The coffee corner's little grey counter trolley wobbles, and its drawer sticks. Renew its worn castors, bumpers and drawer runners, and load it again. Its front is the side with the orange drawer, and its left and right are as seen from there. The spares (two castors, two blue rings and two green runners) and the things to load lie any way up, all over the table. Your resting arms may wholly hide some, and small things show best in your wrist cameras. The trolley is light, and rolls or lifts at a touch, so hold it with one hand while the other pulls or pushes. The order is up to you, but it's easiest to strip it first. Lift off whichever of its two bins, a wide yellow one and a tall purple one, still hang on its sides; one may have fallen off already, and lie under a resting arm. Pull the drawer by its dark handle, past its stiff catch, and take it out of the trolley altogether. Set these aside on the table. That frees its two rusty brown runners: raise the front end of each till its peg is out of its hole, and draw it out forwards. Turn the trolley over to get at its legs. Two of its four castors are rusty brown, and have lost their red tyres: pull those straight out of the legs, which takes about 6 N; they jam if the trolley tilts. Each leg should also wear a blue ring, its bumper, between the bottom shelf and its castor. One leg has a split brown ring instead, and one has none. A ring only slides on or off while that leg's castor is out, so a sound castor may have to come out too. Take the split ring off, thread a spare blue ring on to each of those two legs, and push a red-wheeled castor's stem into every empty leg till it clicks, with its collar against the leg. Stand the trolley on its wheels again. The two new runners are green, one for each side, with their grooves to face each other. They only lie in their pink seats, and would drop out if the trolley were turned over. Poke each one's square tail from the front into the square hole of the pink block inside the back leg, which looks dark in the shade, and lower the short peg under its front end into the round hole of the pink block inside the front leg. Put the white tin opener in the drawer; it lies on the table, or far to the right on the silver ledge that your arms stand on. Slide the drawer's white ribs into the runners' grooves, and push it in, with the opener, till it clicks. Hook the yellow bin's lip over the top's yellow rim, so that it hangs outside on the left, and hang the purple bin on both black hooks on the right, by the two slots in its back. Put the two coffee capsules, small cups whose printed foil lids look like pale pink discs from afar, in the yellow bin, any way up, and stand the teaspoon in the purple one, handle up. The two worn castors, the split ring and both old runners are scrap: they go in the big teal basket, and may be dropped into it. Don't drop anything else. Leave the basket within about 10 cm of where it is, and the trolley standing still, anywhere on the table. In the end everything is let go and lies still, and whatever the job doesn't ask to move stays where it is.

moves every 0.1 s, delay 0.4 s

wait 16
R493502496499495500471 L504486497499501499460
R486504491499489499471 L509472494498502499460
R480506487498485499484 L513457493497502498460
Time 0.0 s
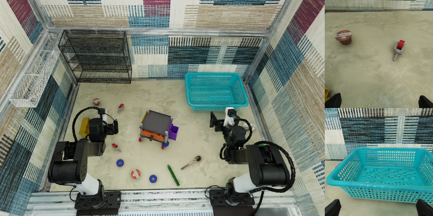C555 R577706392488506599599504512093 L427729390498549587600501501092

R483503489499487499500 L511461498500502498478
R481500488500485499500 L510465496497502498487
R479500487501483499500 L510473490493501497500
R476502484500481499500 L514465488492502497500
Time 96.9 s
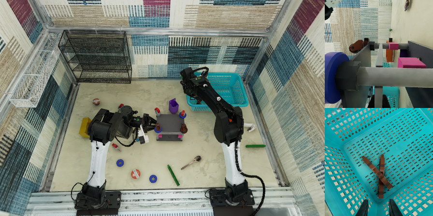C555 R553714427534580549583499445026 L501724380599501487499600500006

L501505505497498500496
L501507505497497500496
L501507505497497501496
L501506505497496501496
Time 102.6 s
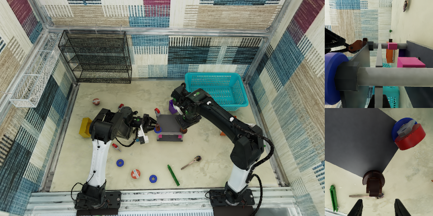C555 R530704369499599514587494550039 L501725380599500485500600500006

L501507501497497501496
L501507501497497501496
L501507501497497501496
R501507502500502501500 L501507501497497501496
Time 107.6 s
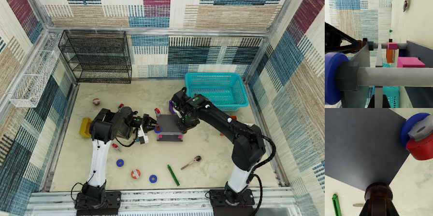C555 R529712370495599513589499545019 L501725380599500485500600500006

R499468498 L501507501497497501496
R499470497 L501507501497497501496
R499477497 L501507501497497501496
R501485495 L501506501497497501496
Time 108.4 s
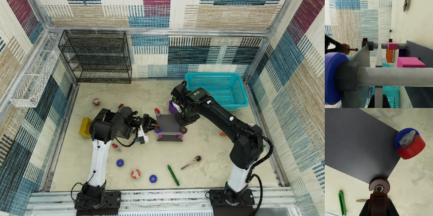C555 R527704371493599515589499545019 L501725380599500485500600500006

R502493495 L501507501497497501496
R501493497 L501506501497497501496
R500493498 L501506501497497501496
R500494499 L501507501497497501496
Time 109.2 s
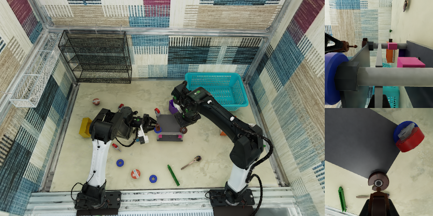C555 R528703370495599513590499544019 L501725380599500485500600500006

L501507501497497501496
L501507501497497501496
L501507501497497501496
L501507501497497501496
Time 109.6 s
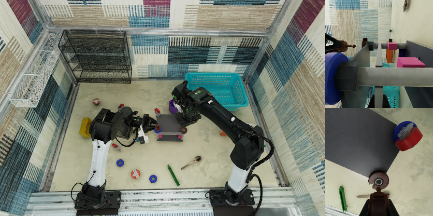C555 R528702370494599513590499544019 L501725380599500485500600500006

L501507501497497501496
L501507501497497501496
L501507501497497501496
L501507501497497501496
L501506501497497501496
R508490516501502500490 L501507501497497501496
R516478533503505501490 L501507501497497501496
R519474544505507501490 L501507501497497501496
R522481547504507500490 L501507501497497501496
R519494537501505498490 L501507501497497501496
R519502537500504497490 L501507501497497501496
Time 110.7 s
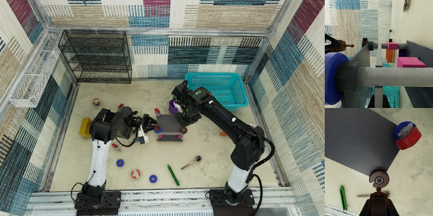C555 R529698372493599516590500543019 L501725380599500485500600500006

R519504540501504498490 L501507501497497501496
R520504541502505498490 L501507501497497501496
R521508543503505499490 L501507501497497501496
R520512544503505499490 L501507501497497501496
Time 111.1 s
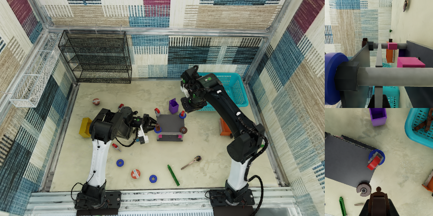C555 R534690385492597523594500534019 L501725380599500485500600500006

R519514543503505499490 L501507501497497501496
R518518546505505500490 L501507501497497501496
R518521547505505500490 L501507501497497501496
R517521547506505500490 L501507501497497501496
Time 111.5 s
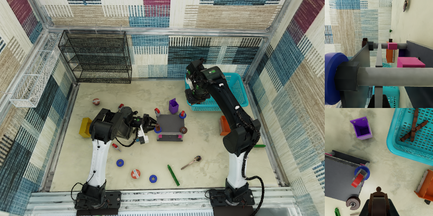C555 R540690397493596526596500528019 L501725380599500485500600500006

R516526549507505500490 L501507501497497501496
R515528547507505501490 L501507501497497501496
R514528544507504501490 L501507501497497501496
R511526535505503500490 L501507501497497501496
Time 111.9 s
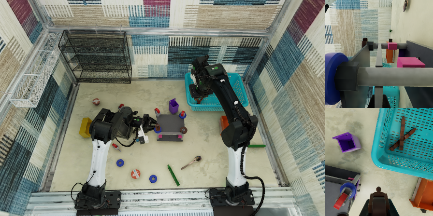C555 R546694408494596529598499521019 L501725380599500485500600500006

R510528530503502500490 L501507501497497501496
R508527527503502499490 L501507501497497501496
R509527525502502499490 L501507501497497501496
R510526524 L501507501497497501496
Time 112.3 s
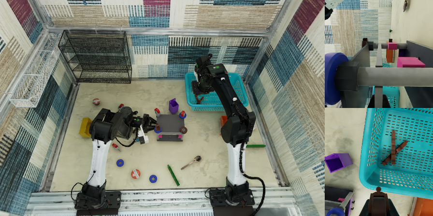C555 R550699418495594535599500515019 L501725380599500485500600500006

R510525522502502499490 L501507501497497501496
R509522520 L501507501497497501496
R508519519 L501507501497497501496
R508518518502502499490 L501507501497497501496
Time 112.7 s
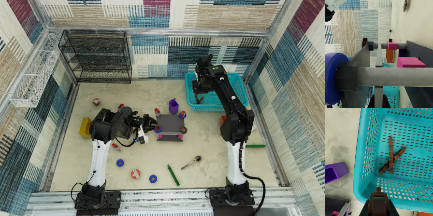C555 R550703422495593537599500514019 L501725380599500485500600500006

R509521518 L501507501497497501496
R509520517 L501507501497497501496
R509519515 L501507501497497501496
R508517513 L501507501497497501496
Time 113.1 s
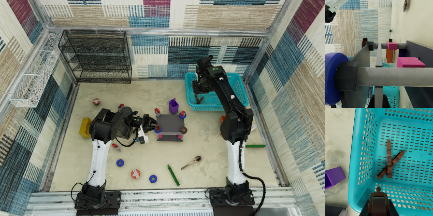C555 R551706424495592538599500513019 L501725380599500485500600500006

R507514512501501499516 L501507501497497501496
R506513511501501499516 L501507501497497501496
R507513511501501499514 L501507501497497501496
R506513508 L501507501497497501496
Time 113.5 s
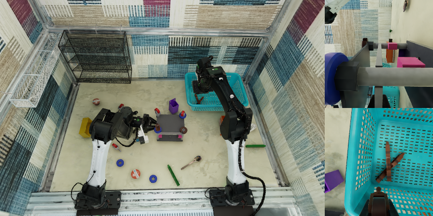C555 R552708426495592538599500512019 L501725380599500485500600500006

R504511505 L501507501497497501496
R501506502 L501507501497497501496
L501507501497497501496
L501506501497497501496
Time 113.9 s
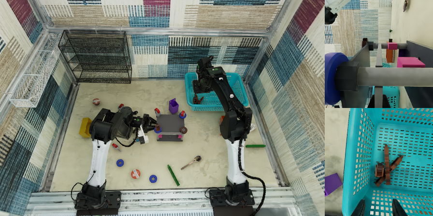C555 R553709428496592539599500511034 L501725380599500485500600500006

R499498499 L501507501497497501496
R499498499 L501507501497497501496
L501507501497497501496
L501507501497497501496
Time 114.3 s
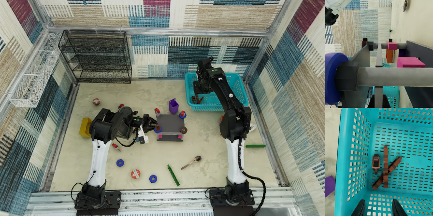C555 R554711429496592539599499511034 L501725380599500485500600500006

L501507501497497501496
L501506501497497501496
L501507501497497501496
L501507501497497501496
L501507501497497501496
L501507501497497501496
L501507501497497501496
R490493489499499500506 L501507501497497501496
R480488479499498500506 L501507501497497501496
R472483471498498500500 L501507501497497501496
R474481472 L501507501497497501496
R474472471501499502500 L501507501497497501496
R477470469501500501500 L501507501497497501496
R476470466 L501507501497497501496
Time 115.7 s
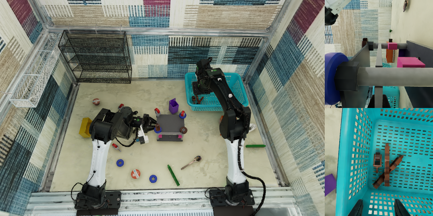C555 R550713425497593536599498513039 L501725380599500485500600500006

R481476473 L501507501497497501496
R480479471499501501500 L501507501497497501496
R481480469 L501507501497497501496
R478477465498501501500 L501507501497497501496
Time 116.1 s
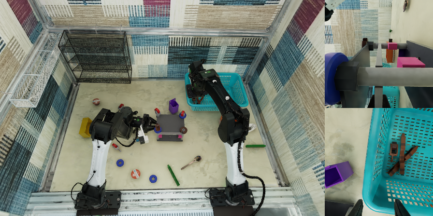C555 R541707418496593535599499516039 L501725380599500485500600500006

R481478471 L501507501497497501496
R481476470 L501506501497497501496
R481475470500502501500 L501506501497497501496
R477473466500502501500 L501507501497497501496
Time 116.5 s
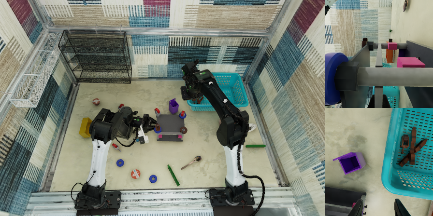C555 R534704410495594533598499518039 L501725380599500485500600500006

R481475472 L501507501497497501496
R481474471501501502500 L501507501497497501496
R482473471 L501507501497497501496
R478471467501502501500 L501507501497497501496
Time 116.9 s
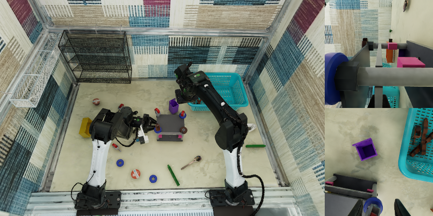C555 R526701402495595531598498520039 L501725380599500485500600500006

R482473473 L501507501497497501496
R482478471501501502500 L501507501497497501496
R483486470499502501500 L501507501497497501496
R479487465499502500500 L501507501497497501496
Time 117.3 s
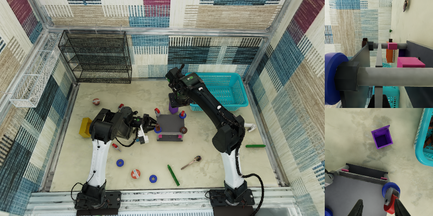C555 R519697394495595530598499522039 L501725380599500485500600500006

R483486472 L501507501497497501496
R482493473500501501500 L501507501497497501496
R483503474 L501507501497497501496
R481508472499502500500 L501506501497497501496
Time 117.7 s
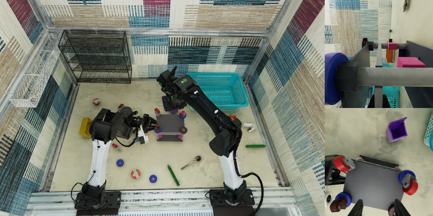C555 R511694385494596529597499523039 L501725380599500485500600500006

R484505476 L501507501497497501496
R486503483501502503500 L501507501497497501496
R491504490502503503500 L501507501497497501496
R493505491502503503500 L501507501497497501496
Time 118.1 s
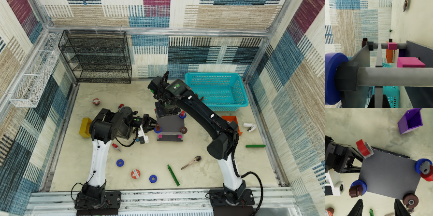C555 R504696377495596526597498525039 L501725380599500485500600500006

R492502490503502503500 L501507501497497501496
R492498491503501504500 L501507501497497501496
R493495494504502504500 L501507501497497501496
R495494495503502504500 L501507501497497501496
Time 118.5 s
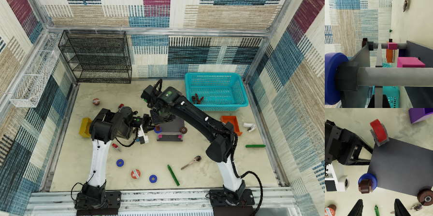C555 R500701372496597524597498525039 L501725380599500485500600500006

R496495495503502503500 L501507501497497501496
R496496494503501503500 L501507501497497501496
R496496493503501502500 L501506501497497501496
R498494494503501502500 L501507501497497501496
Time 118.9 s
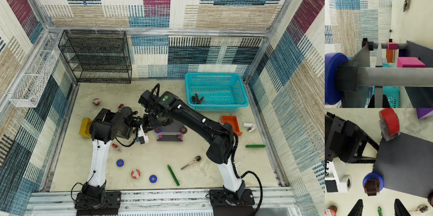C555 R498704370495597524597498526039 L501725380599500485500600500006

R499491496503501503500 L501507501497497501496
R501490497502502503500 L501507501497497501496
R501489498502502502500 L501506501497497501496
R501488498502502502500 L501507501497497501496
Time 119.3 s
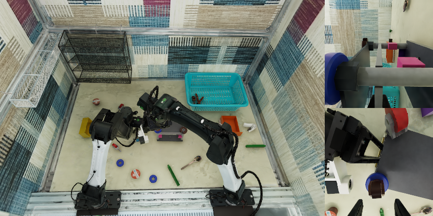C555 R497706369495597525597498526039 L501725380599500485500600500006

R501488498502501502500 L501507501497497501496
R501489498502501502500 L501507501496497501496
R501490498 L501507501497497501496
R501495499 L501507501497497501496
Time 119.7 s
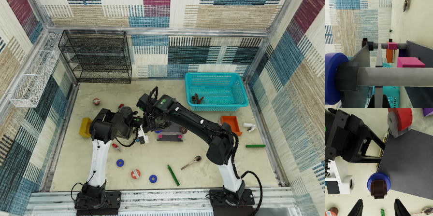C555 R497706369495597525597499525039 L501725380599500485500600500006

L501507501497497501496
R500503500 L501507501497497501496
R500503500 L501507501497497501496
R500503500 L501507501497497501496
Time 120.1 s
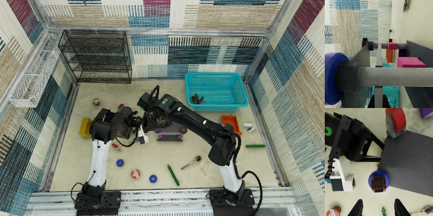C555 R497703368492596527597501525039 L501725380599500485500600500006

R500503500 L501507501497497501496
R499503500 L501507501497497501496
R499503500 L501507501497497501496
R499503500 L501507501497497501496
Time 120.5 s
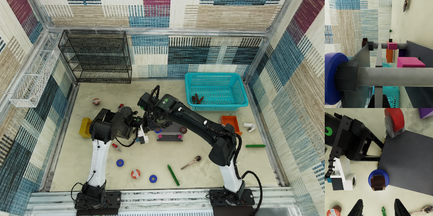C555 R497703368493596527597500524039 L501725380599500485500600500006

R499503500 L501507501497497501496
R499503500 L501507501497497501496
R499510503500498499500 L501507501497497501496
R499516505501496499500 L501507501497497501496
R499521506501495498500 L501507501497497501496
R500521507501495498500 L501507501497497501496
R499514508501496500500 L501507501497497501496
R499512508501497500500 L501507501497497501496
R500512507 L501507501497497501496
R500514506 L501507501497497501496
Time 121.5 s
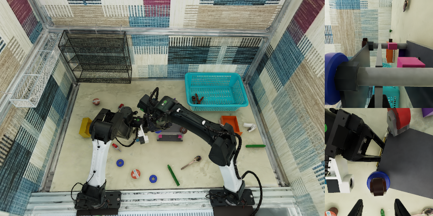C555 R497707368494596526596499527039 L501725380599500485500600500006

R501516507500498499500 L501507501497497501496
R501516507 L501507501497497501496
R502513506 L501507501497497501496
R502511506 L501507501497497501496
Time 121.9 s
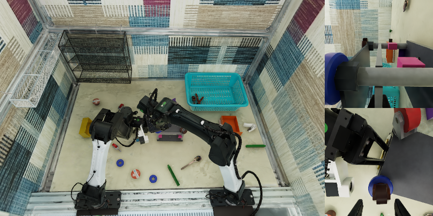C555 R496709369493596527596499529039 L501725380599500485500600500006

R503511505 L501507501497497501496
R504510505 L501507501497497501496
R504510505 L501507501497497501496
R504510505 L501507501497497501496
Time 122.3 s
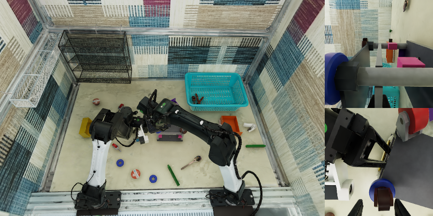C555 R495710369492596528595499530039 L501725380599500485500600500006

R503509504 L501507501497497501496
R501507502 L501507501497497501496
R500504500 L501507501497497501496
L501507501497497501496
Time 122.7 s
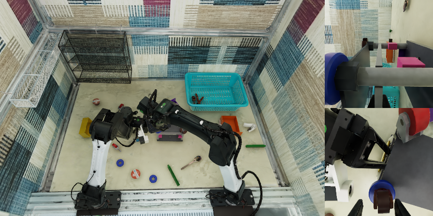C555 R496711370493596528595499530039 L501725380599500485500600500006

L501507501497497501496
L501507501497497501496
L501507501497497501496
R500500499500500501461 L501507501497497501496
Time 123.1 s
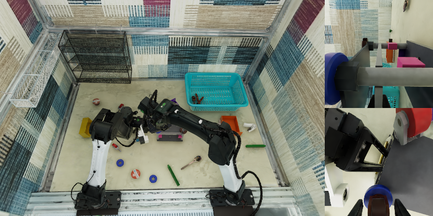C555 R496713371493596527595498531039 L501725380599500485500600500006

R500500499500500500461 L501507501497497501496
R500500499500500500482 L501507501497497501496
R500499499500500500482 L501507501497497501496
R500499499500500500482 L501507501497497501496
L501507501497497501496
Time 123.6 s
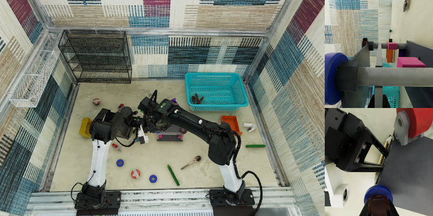C555 R496713371493596527595498531019 L501725380599500485500600500006

L501507501497497501496
L501507501496497501496
L501507501497497501496
L501507501497497501496
L501507501497497501496
L501507501497497501496
L501507501497497501496
L501507501497497501496
L501507501496497501496
L501507501497497501496
L501507501497497501496
L501507501497497501496
R500494500 L501507501497497501496
R500489499 L501507501497497501496
R500484499 L501507501496497501496
R499479499 L501507501497497501496
R500477500 L501507501497497501496
R500479499500499500490 L501507501496497501496
R500482499 L501507501496497501496
R499484499 L501507501497497501496
R498490499 L501507501497497501496
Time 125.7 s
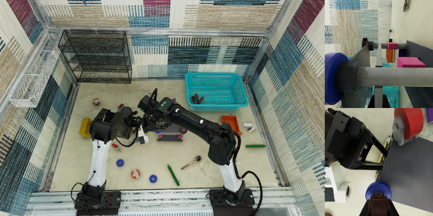C555 R496708370493596527595499531019 L501725380599500485500600500006

R498496499 L501507501497497501496
L501507501497497501496
R497501500 L501507501496497501496
R496501501 L501507501496497501496
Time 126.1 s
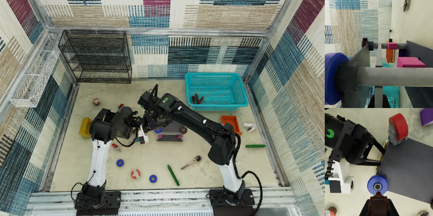C555 R496702370492596528595499531019 L501725380599500485500600500006

R496500501 L501507501497497501496
R496500501 L501507501497497501496
R497498500 L501507501496497501496
R498498500 L501507501496497501496
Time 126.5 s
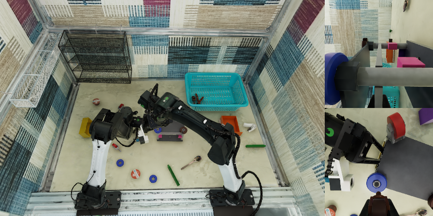C555 R497702370493596527595498531019 L501725380599500485500600500006

R498499500 L501507501497497501496
L501507501497497501496
L501507501497497501496
L501507501496497501496
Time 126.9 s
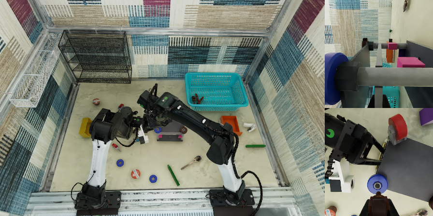C555 R496702370493596527595498531019 L501725380599500485500600500006

R505493511500500501490 L501507501496497501496
R511487524501501502490 L501507501497497501496
R517482534501501502490 L501507501497497501496
R518487528 L501507501497497501496
R522494528500501501490 L501507501497497501496
R523501528 L501507501496497501496
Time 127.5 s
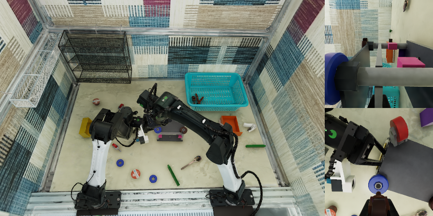C555 R496701372491596528595499532019 L501725380599500485500600500006

R523502532500499502490 L501507501497497501496
R526503538 L501507501497497501496
R528503540502499503490 L501507501497497501496
R525504540504498504490 L501507501497497501496
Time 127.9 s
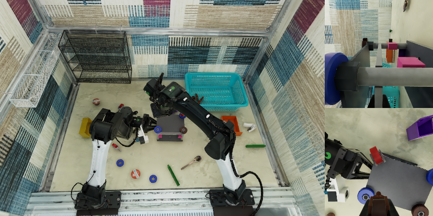C555 R501697382490595530595500530019 L501725380599500485500600500006

R523504539505498505490 L501507501497497501496
R524506538505498505490 L501507501497497501496
R526505536505498504490 L501507501497497501496
R528503536506498504490 L501507501497497501496
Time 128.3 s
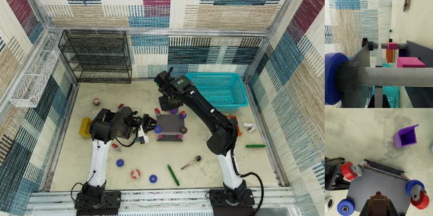C555 R511697394490595531596500529019 L501725380599500485500600500006

R530502536506498504490 L501507501496497501496
R530502535506498504490 L501507501496497501496
R531502534507498504490 L501507501497497501496
R532504532507498503490 L501507501497497501496
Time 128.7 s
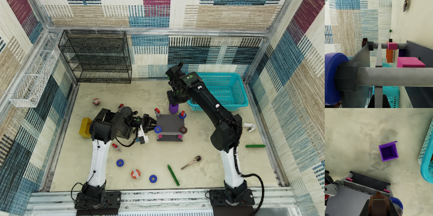C555 R520700405489593534596501529019 L501725380599500485500600500006

R533506530507498503490 L501507501497497501496
R533505530508498503490 L501507501497497501496
R534505530509498503490 L501507501496497501496
R532503527509498503490 L501507501497497501496
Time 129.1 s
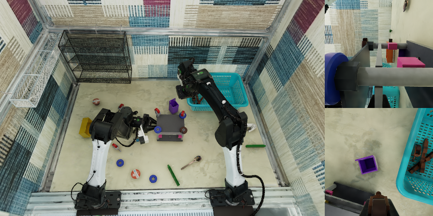C555 R531702414488592537596501529019 L501725380599500485500600500006

R522499521508498503490 L501507501496497501496
R517498518509498503490 L501507501496497501496
R513499515508498503490 L501507501497497501496
R513502512507498503490 L501507501496497501496
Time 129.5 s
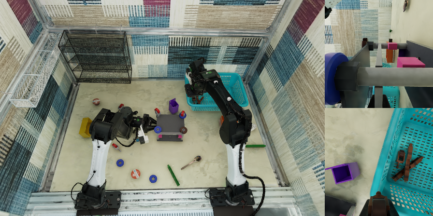C555 R543707422488591540596500529019 L501725380599500485500600500006

R512496512507498503490 L501507501497497501496
R513493512508499504490 L501506501497497501496
R511491511508500504490 L501507501497497501496
R509493509507500503490 L501507501496497501496
